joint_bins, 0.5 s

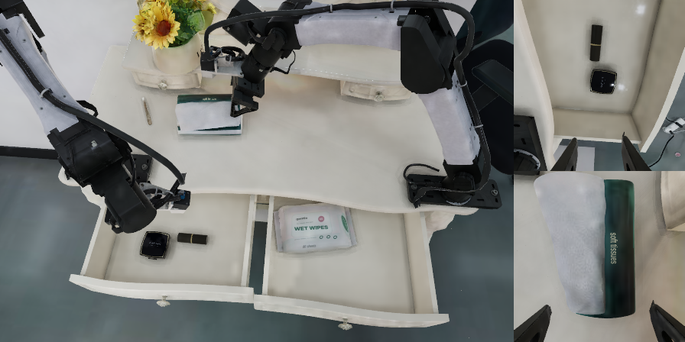R joints 68 128 109 -46 -13 -24, 167 112 245, -5 48 -88, 100 9 -1, 91. L joints -137 74 46 -64 0 -51, -136 270 227, 1 0 -100, -100 -9 -1, 39. Camera -384 0 908, 47 6 -88, 9 -100 -1

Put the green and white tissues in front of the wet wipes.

129 145 119 154 128 129 255 128 128 128 128 128 128 110
